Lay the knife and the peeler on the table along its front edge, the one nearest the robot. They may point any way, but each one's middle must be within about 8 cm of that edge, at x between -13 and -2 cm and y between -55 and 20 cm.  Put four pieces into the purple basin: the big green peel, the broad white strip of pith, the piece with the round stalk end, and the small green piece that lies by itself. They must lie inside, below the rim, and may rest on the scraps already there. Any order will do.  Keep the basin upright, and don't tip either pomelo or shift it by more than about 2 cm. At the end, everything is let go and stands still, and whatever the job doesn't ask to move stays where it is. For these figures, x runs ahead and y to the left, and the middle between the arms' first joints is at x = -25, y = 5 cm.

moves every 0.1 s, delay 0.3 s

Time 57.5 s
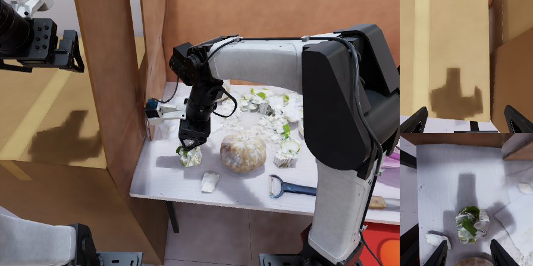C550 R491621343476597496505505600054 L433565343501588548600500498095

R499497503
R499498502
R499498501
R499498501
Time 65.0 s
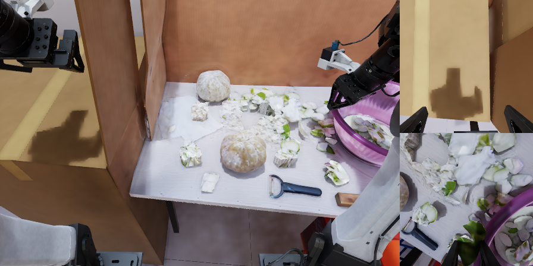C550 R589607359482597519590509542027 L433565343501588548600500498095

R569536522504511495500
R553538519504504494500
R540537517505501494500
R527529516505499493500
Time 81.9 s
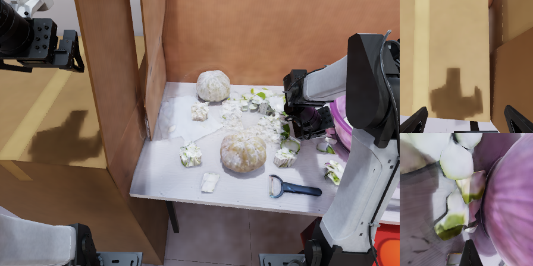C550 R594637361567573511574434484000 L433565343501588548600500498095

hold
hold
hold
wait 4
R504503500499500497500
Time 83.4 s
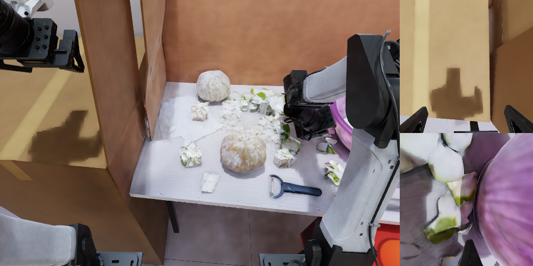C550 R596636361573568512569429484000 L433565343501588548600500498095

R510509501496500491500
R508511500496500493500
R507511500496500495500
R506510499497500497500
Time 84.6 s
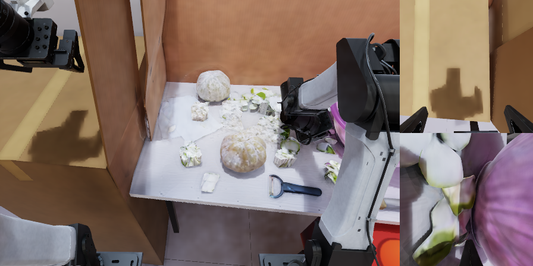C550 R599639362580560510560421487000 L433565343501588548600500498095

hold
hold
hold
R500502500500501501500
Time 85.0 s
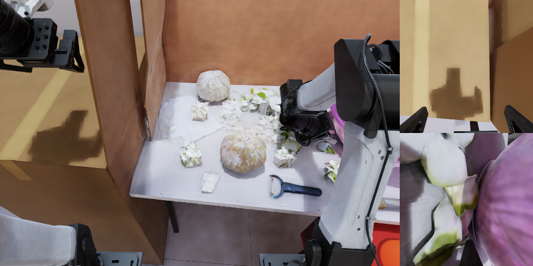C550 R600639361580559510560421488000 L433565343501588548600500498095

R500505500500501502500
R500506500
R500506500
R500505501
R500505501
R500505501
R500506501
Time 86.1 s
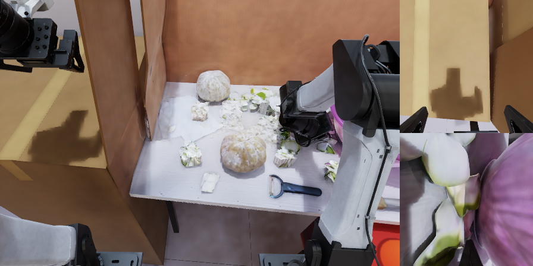C550 R600640361581558509559420488000 L433565343501588548600500498095

R488508500503500514500
R485507500503500517500
R482506501504499520500
R479506501504499521500
R480506502503499518500
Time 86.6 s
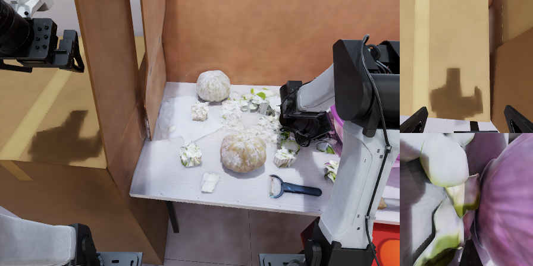C550 R600640361580559510560421486000 L433565343501588548600500498095

R480507502503499518500
R479507502503498519500
R479506503503498519500
R479506503502498518500
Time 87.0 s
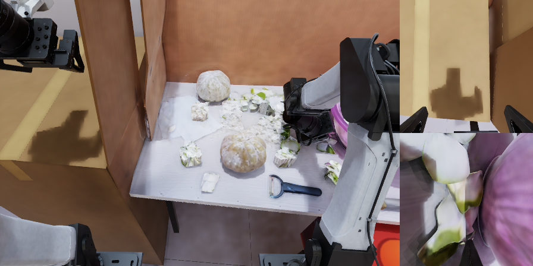C550 R599641361575566510566427483000 L433565343501588548600500498095

R482502503503499515500
R484500504503499513500
R486500504503499512500
R487500504502499510500
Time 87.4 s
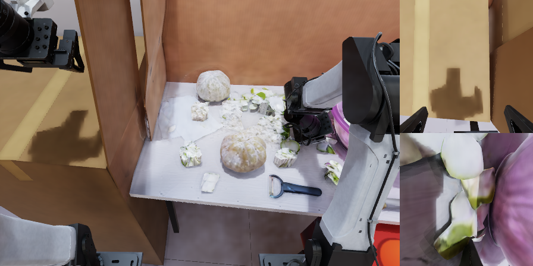C550 R596642360568573511573434483000 L433565343501588548600500498095

R488500504502499510500
R500500500500500500500
hold
hold
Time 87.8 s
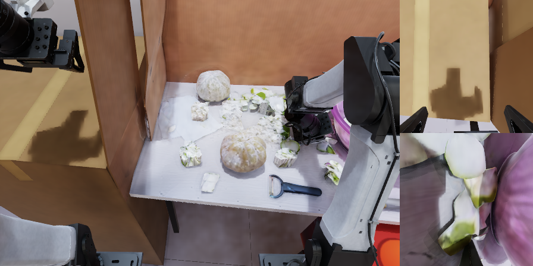C550 R595642360566574511575436483000 L433565343501588548600500498095

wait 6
R499496501499499498500
R500491502498498495500
R504488502497499490500
R507485503497499485500
R510486506497499484500
R511490507497499484500
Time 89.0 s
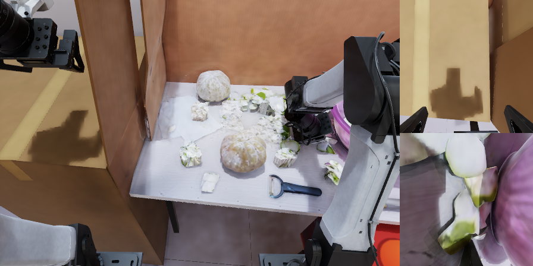C550 R595642360567574511574435484000 L433565343501588548600500498095

R512492508498499485500
R510492509500499488500
R509492510501499490500
R509493510502500491500
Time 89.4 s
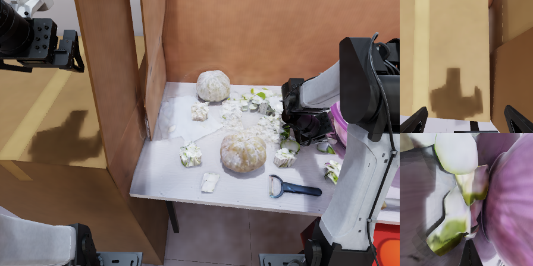C550 R597641359573567508568428487000 L433565343501588548600500498095

R508495508501500493500
R506497507501500495500
R505497506501500496500
R504497506502500496500
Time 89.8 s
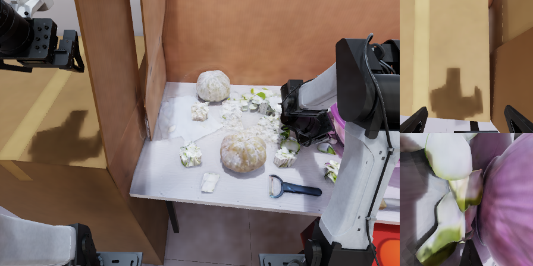C550 R599640360579561508562422489000 L433565343501588548600500498095

R504497505502500496500
R503497504501501497500
R503498503500501497500
R503498502500501497500
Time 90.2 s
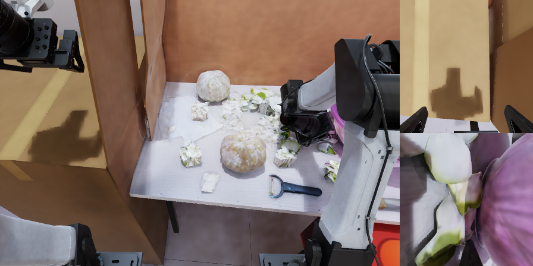C550 R600640361579560509561421490000 L433565343501588548600500498095

R503498503
R502497503
R501497503
R500498502
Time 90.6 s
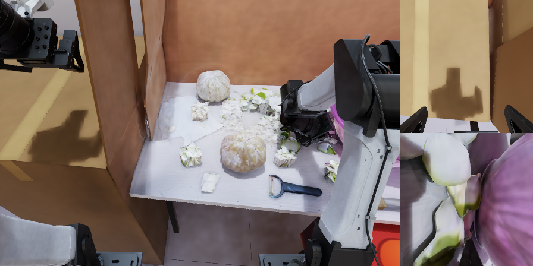C550 R600640361580559509560420490000 L433565343501588548600500498095

R500499501
hold
hold
R500501501
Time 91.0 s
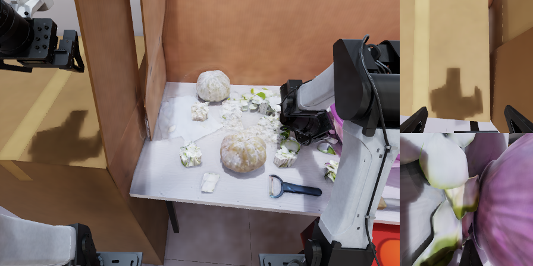C550 R600640362581558509559420489000 L433565343501588548600500498095

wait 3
R500507500
R500508500
R500510500
R499509499
R498509499
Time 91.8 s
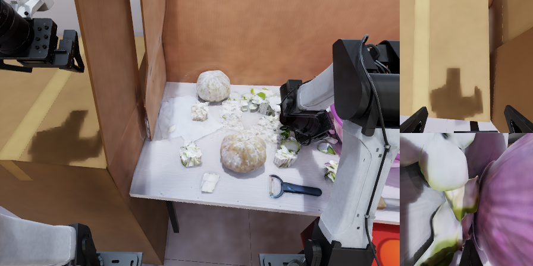C550 R601640362581557509558419489000 L433565343501588548600500498095

R497510498
R497510498499499503500
R497510498499499503500
R497511498499499503500
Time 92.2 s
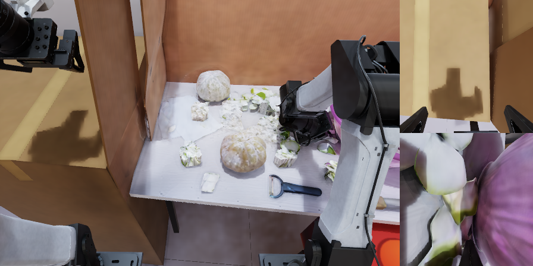C550 R601640362583556509556418488000 L433565343501588548600500498095

R497511497499499503500
R497511497498499503500
R497510496498499503500
R497510496498499503500
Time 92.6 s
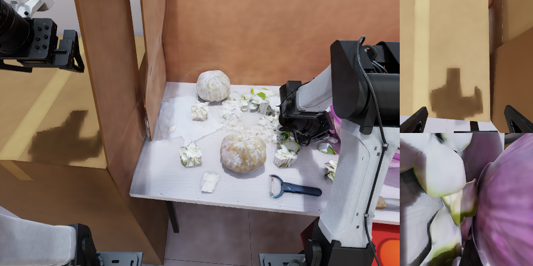C550 R601640363583555509556418487000 L433565343501588548600500498095

R497509496498499503500
R497509496497499503500
R497509496497499503500
R500500500500500500500
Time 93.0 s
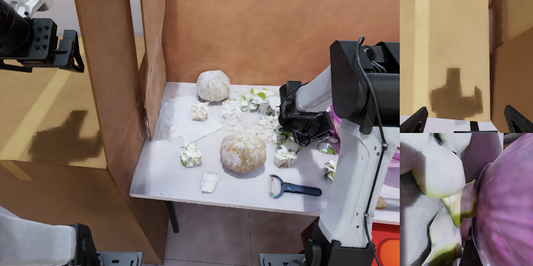C550 R602640363583555509556418486000 L433565343501588548600500498095

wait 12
R499500499
R498500498500500501500
R496500496500500503500
R494500494501500504500
R491500494501500506500
R489499493501500509500
R486499494501499512500
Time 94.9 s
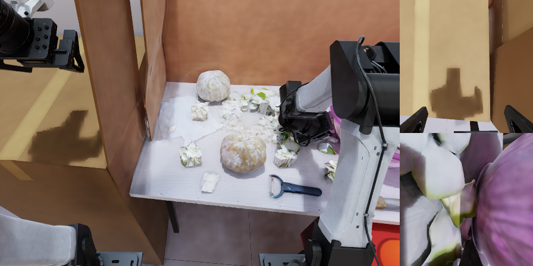C550 R602640363583555510555418485000 L433565343501588548600500498095

R483499495501498514500
R482499496501498514500
R482498497501499514500
R485497498501499510500
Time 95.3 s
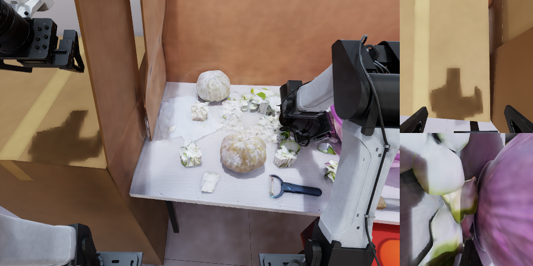C550 R600640362580559510559421482000 L433565343501588548600500498095

R487492500503499509500
R486493501503499510500
R485493501503499511500
R485493501503499511500
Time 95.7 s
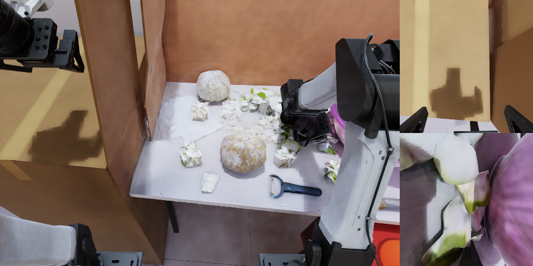C550 R597642361574567510567428482000 L433565343501588548600500498095

R487493501503499510500
R488493501503498508500
R490493502502498506500
R492494501502499505500
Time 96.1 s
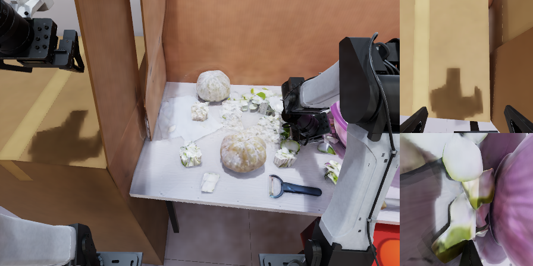C550 R595642361569572511572434481000 L433565343501588548600500498095

R494494500501499504500
R494494501502499504500
R494493501502499503500
R494493501502499503500
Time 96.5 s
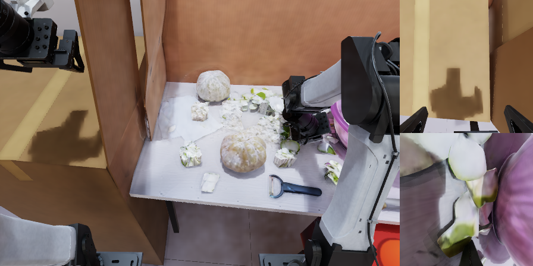C550 R594642361566574512575436480000 L433565343501588548600500498095

R495494500
R498494500
R500500500500500500500
R500500500
hold
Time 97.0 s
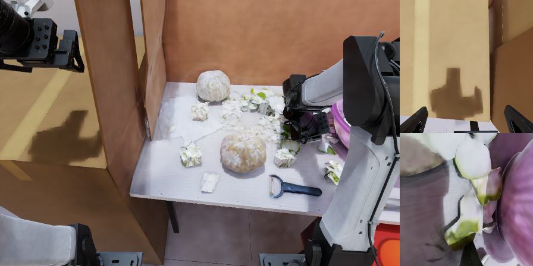C550 R592642361562577513578440480000 L433565343501588548600500498095

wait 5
R503494500499497496500
R505489501498495493500
R511486501497494487500
R517483501497494482500
R523483503498495478500
